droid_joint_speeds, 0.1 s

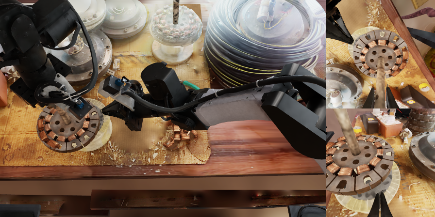R joints 58 133 82 24 -23 -11, 269 149 72, 10 91 -40, 99 -11 0, 0. L joints -36 92 86 -84 -1 90, 230 237 188, 2 0 -100, -81 59 -2, 15. Camera -111 8 751, 50 0 -87, 1 -100 0

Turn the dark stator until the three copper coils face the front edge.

[0.00, -0.01, 0.01, -0.02, 0.00, 0.00, 1.00, -0.01, 0.02, 0.02, -0.03, -0.01, -1.03, 1.00]
